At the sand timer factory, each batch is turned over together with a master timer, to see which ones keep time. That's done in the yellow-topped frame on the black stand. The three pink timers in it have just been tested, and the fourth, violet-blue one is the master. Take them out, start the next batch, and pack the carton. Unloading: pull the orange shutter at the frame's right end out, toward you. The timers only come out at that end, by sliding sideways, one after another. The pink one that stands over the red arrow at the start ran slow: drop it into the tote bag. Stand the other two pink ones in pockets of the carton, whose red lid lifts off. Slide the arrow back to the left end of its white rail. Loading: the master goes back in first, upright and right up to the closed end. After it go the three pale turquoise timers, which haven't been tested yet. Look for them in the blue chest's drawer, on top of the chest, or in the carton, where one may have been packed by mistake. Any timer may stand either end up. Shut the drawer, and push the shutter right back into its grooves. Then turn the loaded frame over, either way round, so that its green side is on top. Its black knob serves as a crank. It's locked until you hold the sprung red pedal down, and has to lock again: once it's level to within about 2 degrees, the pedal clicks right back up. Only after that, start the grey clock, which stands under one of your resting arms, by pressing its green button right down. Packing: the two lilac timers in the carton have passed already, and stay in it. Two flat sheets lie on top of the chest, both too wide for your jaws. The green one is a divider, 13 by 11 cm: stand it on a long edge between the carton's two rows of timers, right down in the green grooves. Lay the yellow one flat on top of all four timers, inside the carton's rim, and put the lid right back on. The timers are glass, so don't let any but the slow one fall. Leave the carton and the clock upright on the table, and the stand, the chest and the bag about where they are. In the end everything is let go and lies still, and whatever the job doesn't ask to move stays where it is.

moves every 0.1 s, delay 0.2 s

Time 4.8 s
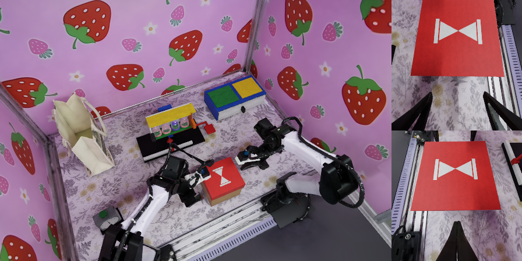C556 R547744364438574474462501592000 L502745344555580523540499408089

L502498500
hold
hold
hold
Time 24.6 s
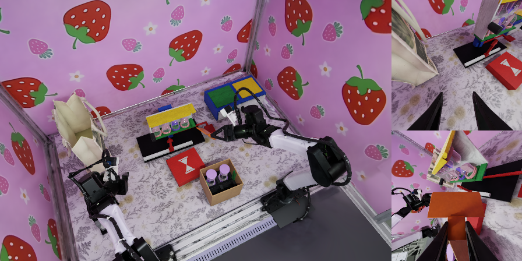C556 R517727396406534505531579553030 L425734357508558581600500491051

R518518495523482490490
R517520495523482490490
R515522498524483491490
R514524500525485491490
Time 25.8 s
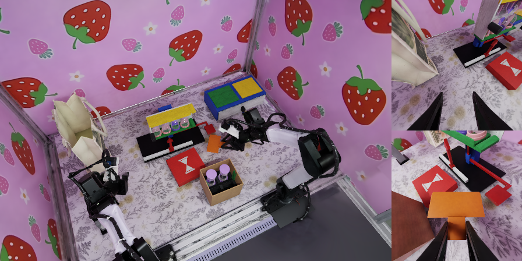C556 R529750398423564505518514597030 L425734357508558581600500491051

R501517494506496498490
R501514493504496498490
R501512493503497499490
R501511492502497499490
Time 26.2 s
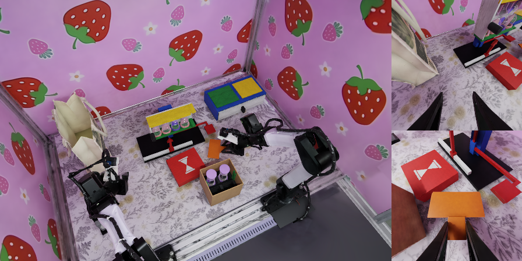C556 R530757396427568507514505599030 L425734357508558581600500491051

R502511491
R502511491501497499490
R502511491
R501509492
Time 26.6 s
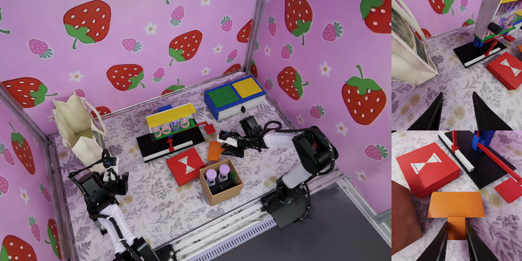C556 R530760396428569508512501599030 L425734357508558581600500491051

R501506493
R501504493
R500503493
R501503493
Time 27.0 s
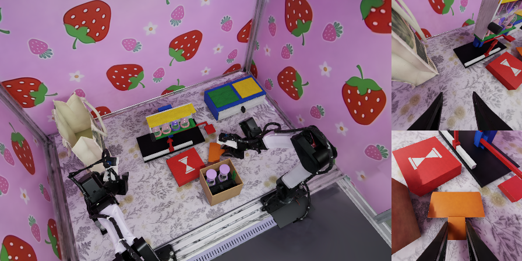C556 R530762395429570508511499599030 L425734357508558581600500491051

R501503493
R501502493
R500500495
R499498497
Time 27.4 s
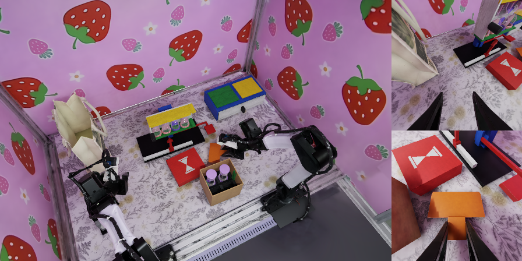C556 R531763395429570508511499599030 L425734357508558581600500491051

R498498498
R499498498
hold
hold
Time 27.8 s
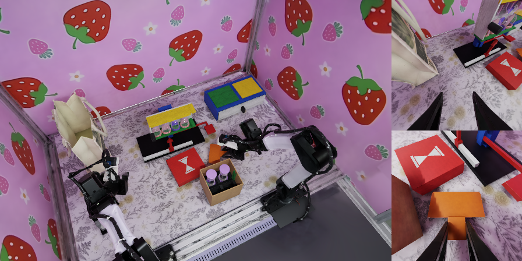C556 R531763394429570507510500600030 L425734357508558581600500491051

hold
hold
R498504504503500500490
R496508507506500500490
R497515505505500499490
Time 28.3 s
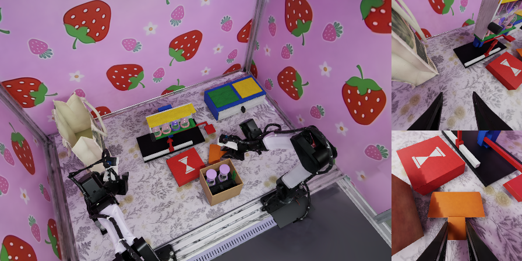C556 R530763393428570506509501600030 L425734357508558581600500491051

R499520503503501497490
R502517502501501496490
R502511502501501497490
R502506504
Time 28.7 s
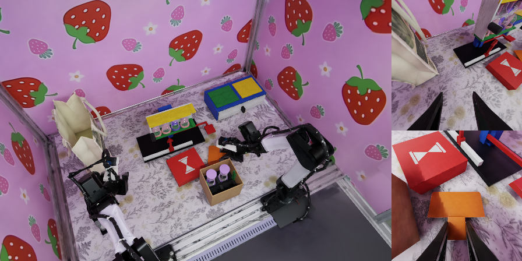C556 R530767393428569507508499600030 L425734357508558581600500491051

R502505503
R503505503500502497516
R503506503500501497516
R503506503500501497512
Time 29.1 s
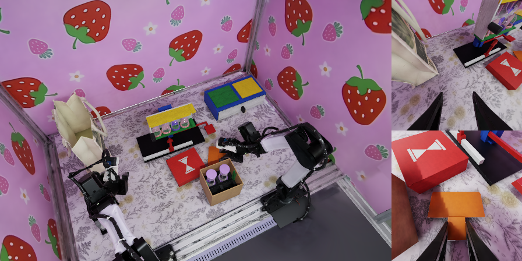C556 R529767393428569507508499600031 L425734357508558581600500491051

R503506502500501497500
R503504503
R502503503
R514496496498501497500
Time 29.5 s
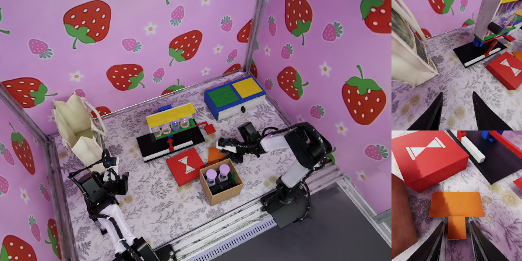C556 R530768393429570507508499600044 L425734357508558581600500491051

R525489489494500496500
R526486487494500496500
R520473499497507499500
R512464510499514502500
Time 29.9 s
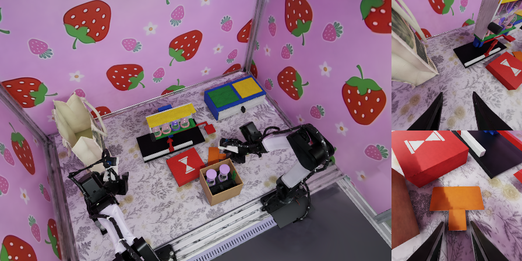C556 R534767392432573507510500600044 L425734357508558581600500491051

R501454526501521505500
R492449536503526506500
R485453535503528506500
R483456531503530506500
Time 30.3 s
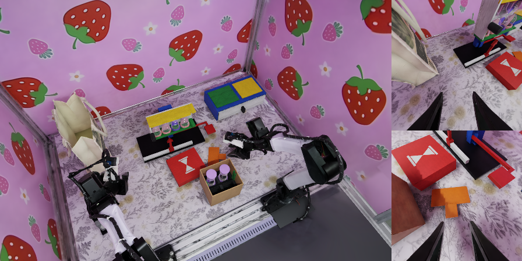C556 R537757396432571517522497598044 L425734357508558581600500491051

R479457528504531507500
R477454530505533509500
R473452530507535510500
R471453529508536511500
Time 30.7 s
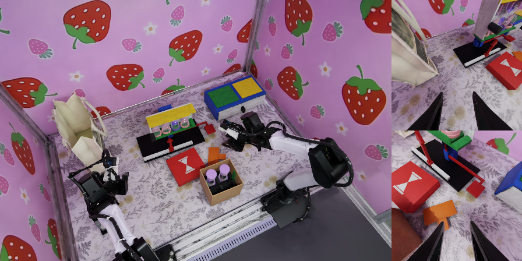C556 R531747403437569535544496590044 L425734357508558581600500491051

R468458525507535511500
R468463523507535511500
R478470520506529510500
R477472518506528511500
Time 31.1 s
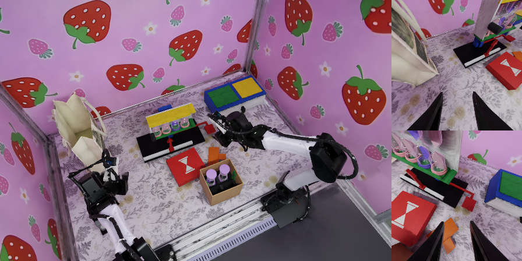C556 R519736407444563554566494575044 L425734357508558581600500491051

R473473516506528511500
R471475513506525511500
R469480508505520510500
R475485507504517508500
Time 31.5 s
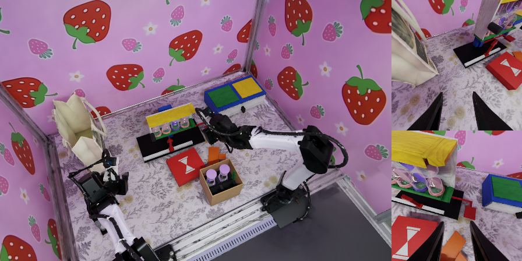C556 R509731410455558568581494559044 L425734357508558581600500491051

R475487506503513507500
R477489504502511506500
R482490504502509506500
R490490504502507505500
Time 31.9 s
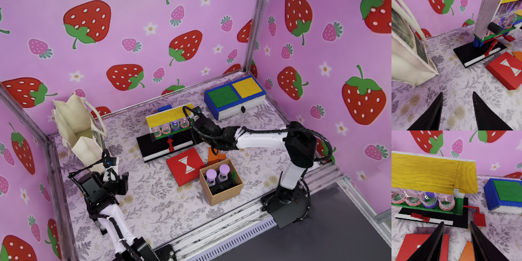C556 R498729410460554574587497549044 L425734357508558581600500491051

R493493505502507504500
R493494506502507504500
R490494507502507504500
R491495506502506504500
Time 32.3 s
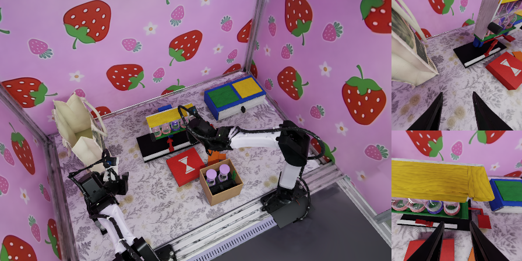C556 R494729411462553576589498545044 L425734357508558581600500491051

R491495506502506504500
R492494505502506504500
R491494505502505504500
R494493504502505504500
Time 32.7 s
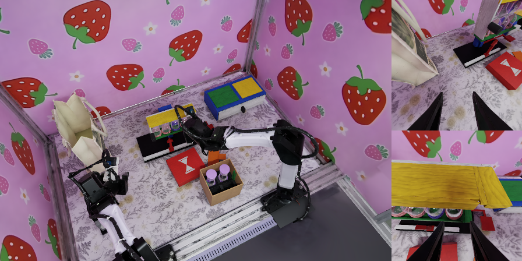C556 R491731412465552577591499542044 L425734357508558581600500491051

R497492503502504504500
R498491503502504504500
R498491502502503503500
R498491502502503503500
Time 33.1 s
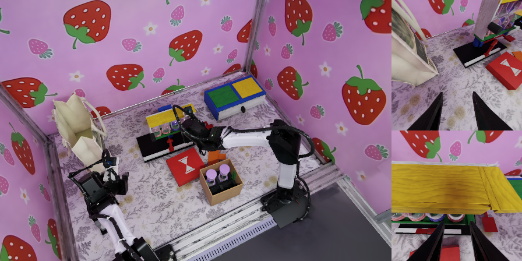C556 R490731413466552578591500541044 L425734357508558581600500491051

R498491502502503503500
R498493502501502503500
R499496501
hold
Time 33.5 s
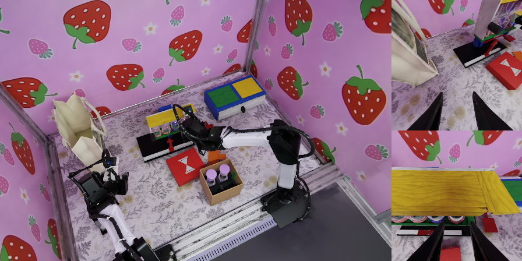C556 R490730413466551579592501539044 L425734357508558581600500491051

hold
hold
hold
R494504509500499501500
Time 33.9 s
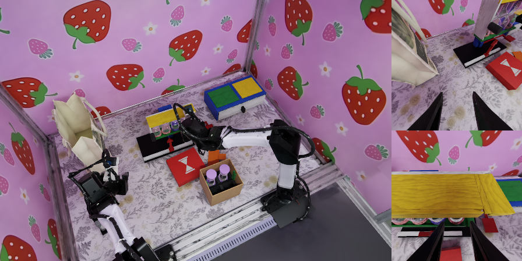C556 R490729413466550580592502538044 L425734357508558581600500491051

R488507518501498502500
R487512525501499501500
R489514528
R494508520
R496502511500498501500
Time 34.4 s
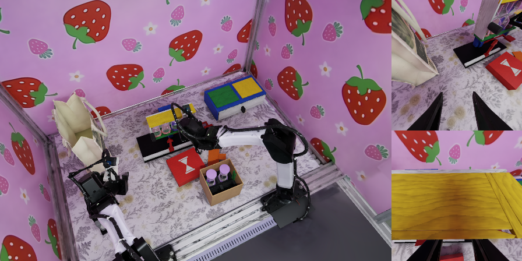C556 R487733418467550580593502537044 L425734357508558581600500491051

R497497503
R497497502
R498498502
R499498503
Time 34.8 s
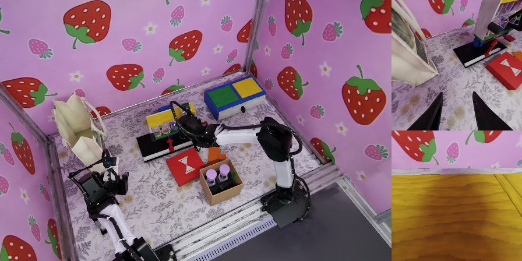C556 R486734421467550580593501537044 L425734357508558581600500491051

R499498502500498500492
R500498502500498500492
R500498502500499500484
R500498502500499501484
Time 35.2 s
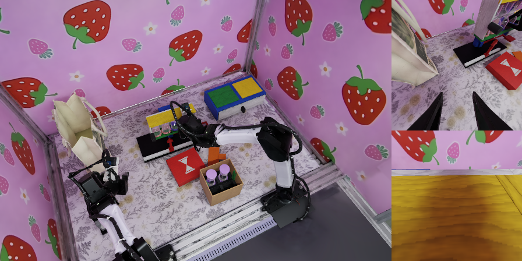C556 R486734421467550580593502537039 L425734357508558581600500491051

R500498502500499501484
R501498502500499501492
R501498501500500500492
R508497505500499501492
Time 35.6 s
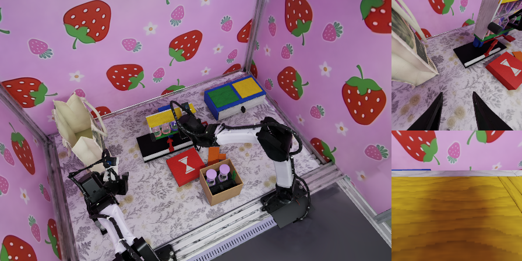C556 R486734421466550580592502538035 L425734357508558581600500491051

R515496508501497502490
R525497512501497501490
R535497516
R542497516
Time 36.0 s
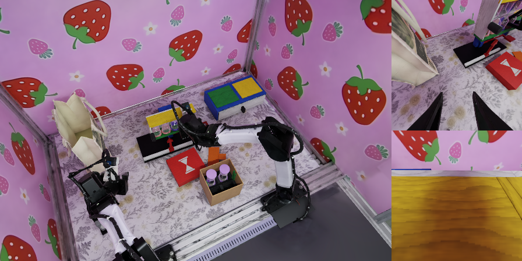C556 R487734422463550579591503541035 L425734357508558581600500491051

R546497514
R549497507501499500490
R547497497501494500490
R529495492501492500490
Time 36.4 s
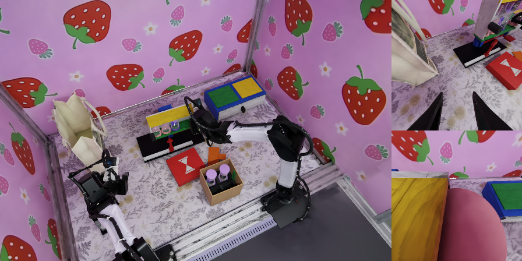C556 R500735427464550579591503541035 L425734357508558581600500491051

R522493489503485502490
R521494488504478503490
R531504484503475502490
R532505484504474502490
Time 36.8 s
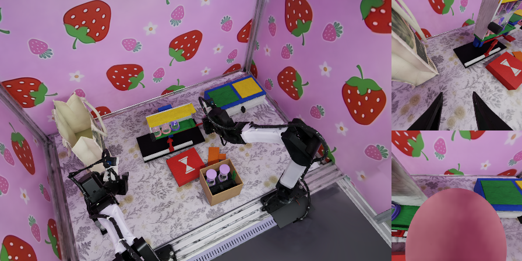C556 R513736426459551575588501547035 L425734357508558581600500491051

R517501484505477503490
R513504482505477503490
R515507482505476503490
R513505484505480503490
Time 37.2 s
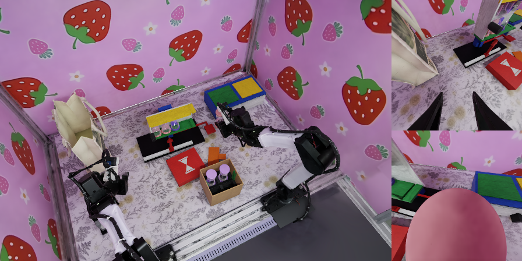C556 R526741424447552567578501562035 L425734357508558581600500491051

R516508486505481503490
R514510484506478503490
R509508485505482503490
R510511489504486502490
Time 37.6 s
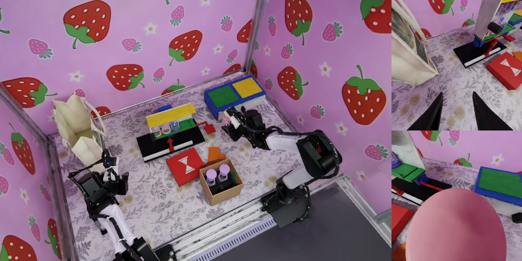C556 R534746421437551558568500574035 L425734357508558581600500491051

R506512491503487502490
R509517493501489501490
R511520494499492500490
R504514492499493501490
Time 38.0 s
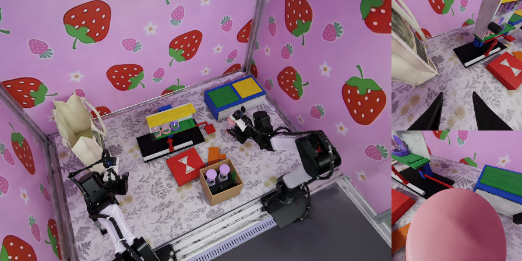C556 R540749420430549553560499580035 L425734357508558581600500491051

R501511491499492501490
R501511492499493501490
R502512493498494501490
R501512493498494501490
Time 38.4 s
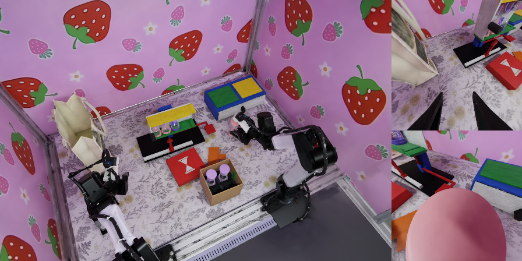C556 R543754421429549550556498583035 L425734357508558581600500491051

R500512492498494501490
R501511492498494501490
R501511493498495501490
R500509493498495501490
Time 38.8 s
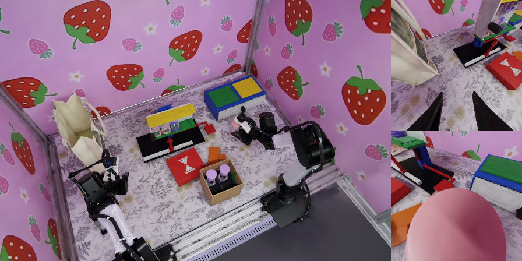C556 R545756421427550547554499584035 L425734357508558581600500491051

R498506492498496501490
R496503492498497501490
R496502493498497501490
R496503493498497502490
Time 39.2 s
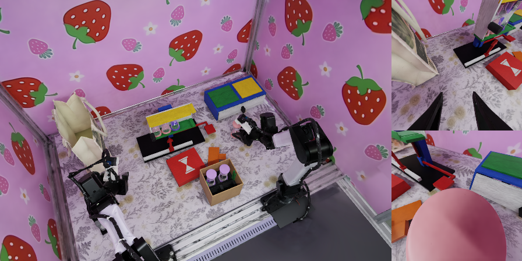C556 R546758421427550546552499585035 L425734357508558581600500491051

R496503493498497502490
R497503493498498501490
R498503494
R499503495
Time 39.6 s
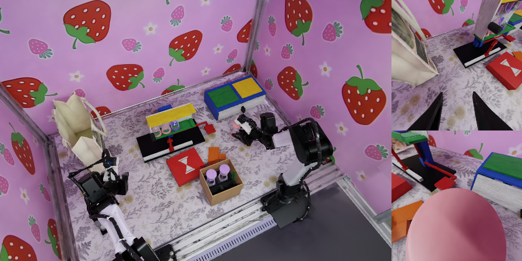C556 R545758421426550545551499586035 L425734357508558581600500491051

R500502497
hold
hold
hold
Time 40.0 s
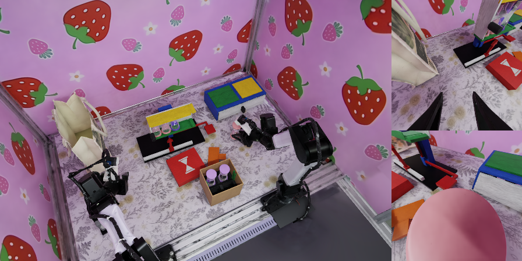C556 R545759420425550544551500586035 L425734357508558581600500491051

R500503502503500502490
R499506505506500503490
R500515503503500503490
R501519502501500502490
R501512501500500501490
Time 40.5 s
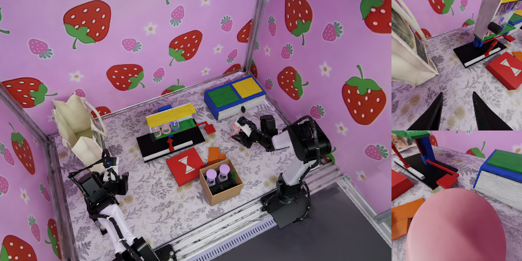C556 R545762419425549543550500587035 L425734357508558581600500491051

R502506501500501501490
R502501502
R502501502
R502501502499501500517
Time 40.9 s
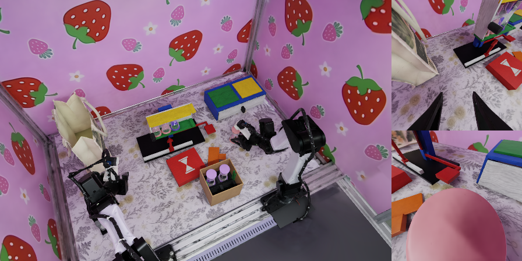C556 R545766418424549542549501587035 L425734357508558581600500491051

R502501502499501500517
R502501502499501500513
R502501503
R502501503
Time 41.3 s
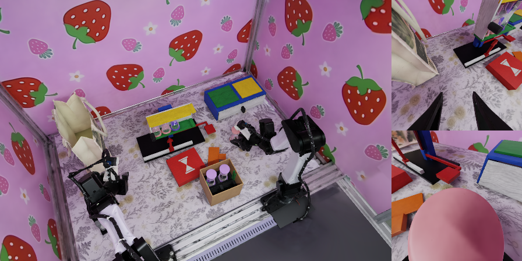C556 R545766418424549542549501587051 L425734357508558581600500491051

R501501502
R510500490496499499500
R519499478493498499500
R523497472492497498500
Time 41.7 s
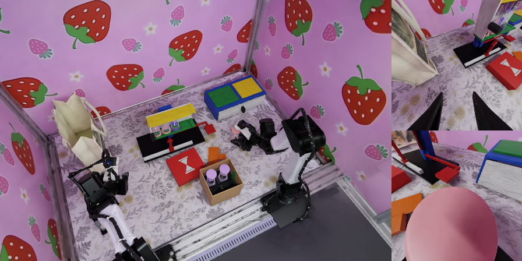C556 R546766418424549543550502587051 L425734357508558581600500491051

R525496470491500496508
R526498470489503494508
R527502470485508490500
R526505470483512487500
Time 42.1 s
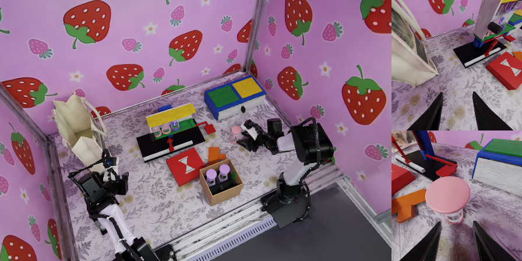C556 R553762415426551543552504585056 L425734357508558581600500491051

R523507470480515483500
R524506471479518481500
R523499474478520480500
R523492477479522480500
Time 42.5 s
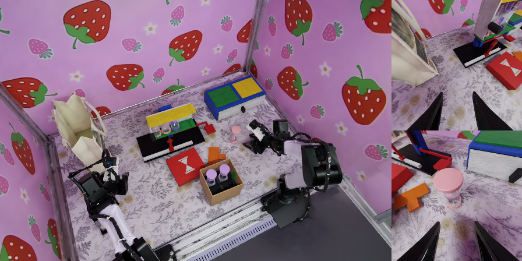C556 R560759409436562545562507578058 L425734357508558581600500491051

R519483482479523479500
R516477485480524479500
R502467497482521481500
R491461507484518482500
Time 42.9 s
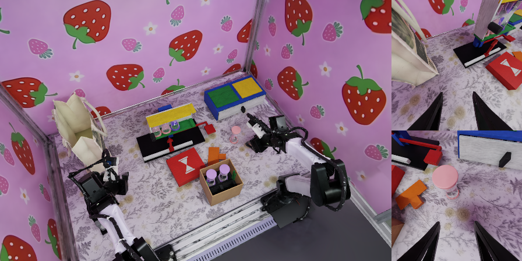C556 R563752405455577544575506566058 L425734357508558581600500491051

R486474512486513485500
R489488510488510488500
R496499503490508489500
R496499502493505491500
